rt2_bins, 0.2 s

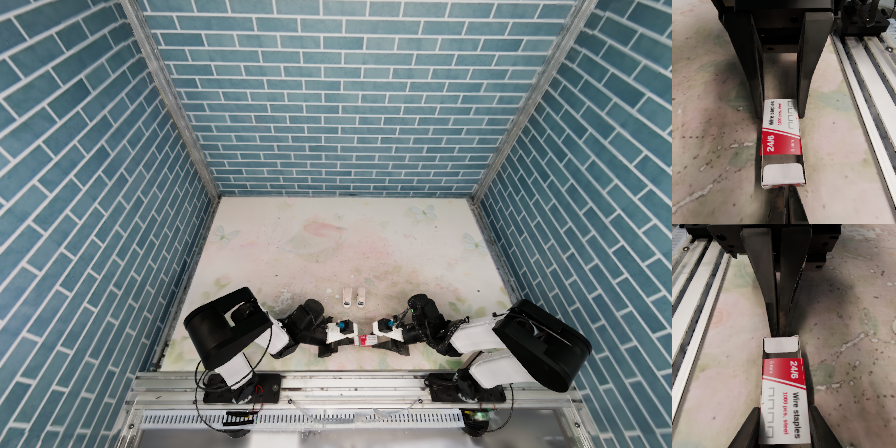R 124 -67 21, 0 85 -53, 100 0 0, 31. L 121 12 20, -1 -86 -51, -100 1 0, 3. Camera -133 65 884, 63 -1 -77, -1 -100 1

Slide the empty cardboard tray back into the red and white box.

0 128 128 128 128 128 128 174 128 128 128 128 128 128 247
